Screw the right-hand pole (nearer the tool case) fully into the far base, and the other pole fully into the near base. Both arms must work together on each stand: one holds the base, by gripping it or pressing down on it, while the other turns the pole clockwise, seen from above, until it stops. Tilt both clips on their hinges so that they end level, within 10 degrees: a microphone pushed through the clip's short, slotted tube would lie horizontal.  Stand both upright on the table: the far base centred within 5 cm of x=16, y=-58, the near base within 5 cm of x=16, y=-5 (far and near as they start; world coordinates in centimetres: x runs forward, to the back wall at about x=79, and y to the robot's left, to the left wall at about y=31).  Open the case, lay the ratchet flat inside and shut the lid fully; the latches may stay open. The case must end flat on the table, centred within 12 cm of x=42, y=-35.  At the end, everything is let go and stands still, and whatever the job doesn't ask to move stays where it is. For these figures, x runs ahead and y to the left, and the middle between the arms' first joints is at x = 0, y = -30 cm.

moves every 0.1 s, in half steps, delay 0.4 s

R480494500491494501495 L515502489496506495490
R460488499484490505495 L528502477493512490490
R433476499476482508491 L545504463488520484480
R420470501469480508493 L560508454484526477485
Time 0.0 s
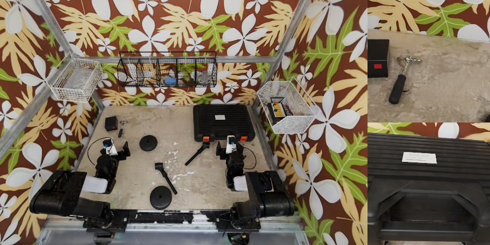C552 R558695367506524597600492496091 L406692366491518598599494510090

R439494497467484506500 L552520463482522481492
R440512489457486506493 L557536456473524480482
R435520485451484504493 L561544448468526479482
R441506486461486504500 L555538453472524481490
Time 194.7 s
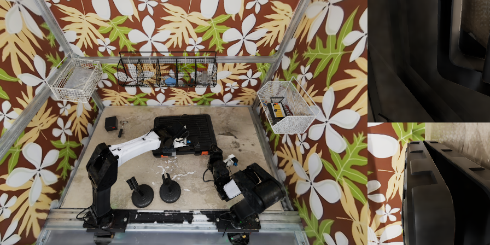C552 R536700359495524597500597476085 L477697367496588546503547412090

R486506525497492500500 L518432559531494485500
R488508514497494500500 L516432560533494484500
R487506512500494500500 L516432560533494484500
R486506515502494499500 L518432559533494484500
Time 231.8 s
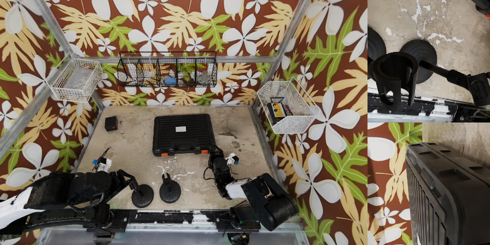C552 R537698359495528596499596472055 L442660301544581540575443534071

R498514497 L500512503500500507500
R496510498 L501512502500500507500
R496510498 L501512502499500506500
R496510498 L500512503499500506500
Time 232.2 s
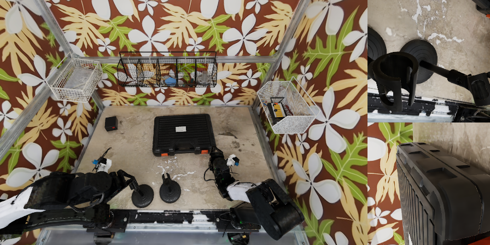C552 R537700357495533594500594467055 L442660301544581540575443534071

R496510498 L500512503499500506500
R496510498 L501512502499500506500
R496508498 L500510500499500506500
L500510500499500506500
L500510500499500506500
L500510503499500506500
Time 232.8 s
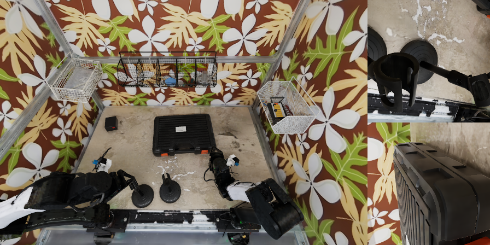C552 R537701357495534594501594466055 L442660301543581540575443534071

R502504496 L500510503499500506500
R502506496 L501510502499500506500
R502506496 L500510500499500506500
R500504497 L500510500499500506500
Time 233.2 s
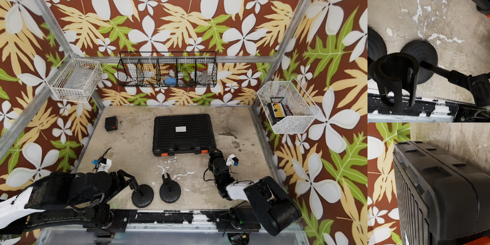C552 R536701357495533594500594467055 L442660301543581540575443534071

R502504496 L500510500499500506500
R502504496 L501510502499500506500
R502504496 L501510502499500506500
R502504496 L501510502
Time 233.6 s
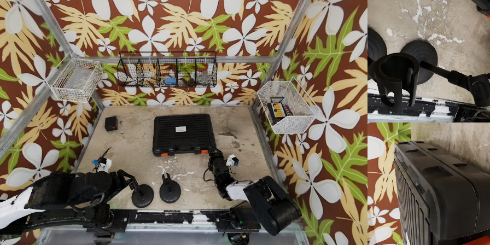C552 R536701357495533594500594467055 L442660301543581540575443534071

R500504497 L500508500
R502504496 L500506500
R502504499 L500506500
R502504499 L500506500
R499486496495494494500 L498514504498502511500
R495470494492488489500 L497524507495502521500
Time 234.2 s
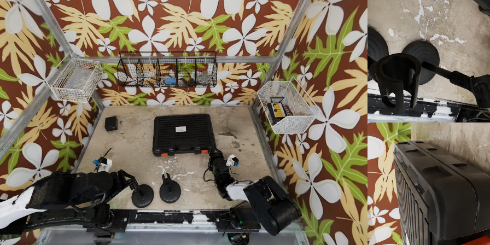C552 R536701357495533594500594467055 L442661301543581540575444534071

R491448491487478482500 L494536509493502532500
R484440492481472477500 L495544506491504539500
R485446486471466467507 L493546507491506539500
R485460476462460461507 L491546509491506539500
R486466471458458459506 L490546510492506533500
R485466466458456459500 L490548507493506527500
